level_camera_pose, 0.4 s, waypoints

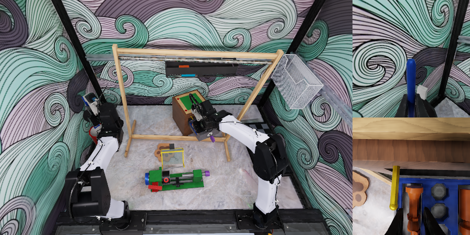R 118 739 563, -25 84 48, 89 0 46, 25. L -401 543 526, -83 -1 56, 56 0 83, 9. Camera 888, 0 76 65, 100 0 0
R529685391475584548589500546025 L400636381417499556556500583009

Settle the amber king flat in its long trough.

R530680389475584548589500546025 L400636381417499556556500583000
